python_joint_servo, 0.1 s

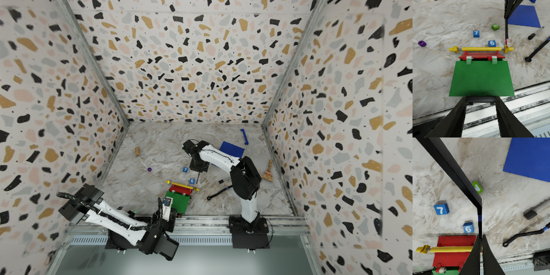R joints 46 110 89 -66 4 60, 267 -44 90, 8 -2 -100, -24 -97 -1, 4. L joints -114 81 42 -61 -49 -104, 49 94 90, 74 -19 -64, -24 -97 1, 47. Camera -133 -52 872, 64 -3 -76, 0 -100 4
right.servo_j([0.804, 1.918, 1.551, -1.153, 0.061, 1.041])
right.gripper.move(0.004)
left.servo_j([-1.984, 1.408, 0.736, -1.073, -0.857, -1.814])
left.gripper.move(0.047)

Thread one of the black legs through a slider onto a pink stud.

right.servo_j([0.807, 1.917, 1.557, -1.167, 0.045, 1.037])
right.gripper.move(0.000)
left.gripper.move(0.003)
